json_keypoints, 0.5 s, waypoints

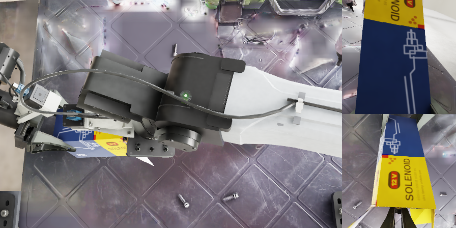R 133 52 147, 13 30 -95, 99 -1 13, 10. L 138 175 56, -30 -91 -30, -95 23 23, 56. Camera 1 -3 710, 25 1 -97, -1 -100 -1
{"right": {"points": [116.8, 16.5, 260.3, 117.7, 52.3, 144.8, 147.7, 51.9, 148.9]}, "left": {"points": [173.8, 283.9, 91.7, 102.4, 183.9, 64.8, 174.4, 166.0, 47.6]}}

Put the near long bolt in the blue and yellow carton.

{"right": {"points": [113.6, 21.7, 253.7, 106.4, 56.5, 136.8, 151.2, 55.8, 142.6]}, "left": {"points": [173.8, 283.9, 91.7, 104.2, 183.4, 64.2, 172.5, 166.5, 47.9]}}
